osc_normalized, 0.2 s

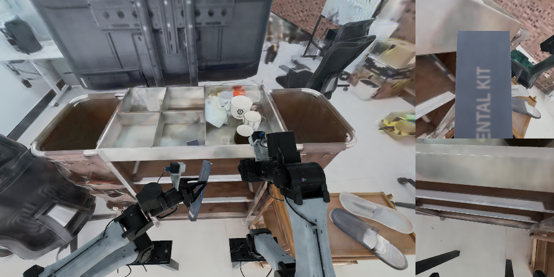R 193 -185 461, 57 23 -79, 16 -97 -17, 68. L 177 -15 394, 51 -85 -10, -70 -48 53, 34. Camera -107 -41 958, 66 0 -75, -2 -100 -2

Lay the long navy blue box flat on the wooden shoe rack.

[-0.041, 0.159, 0.072, 0.164, 0.004, 0.019, -0.41, 0.000, 0.000, 0.000, 0.000, 0.000, 0.000, 1.00]
